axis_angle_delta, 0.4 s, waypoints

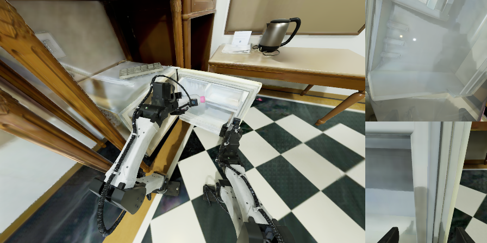R 316 -221 248, 93 -36 -5, -36 -93 1, 55. L 349 69 379, 83 -35 -44, -52 -18 -84, 58. Camera -91 -4 722, 65 12 -75, 12 -99 -6

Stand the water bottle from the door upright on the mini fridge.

right position: -0.6 2.6 0.1; rotation: 0.07 0.32 0.95 5.6; gripper: 5.5
left position: 0.3 1.8 5.2; rotation: -0.81 -0.29 0.51 17.9; gripper: 1.7
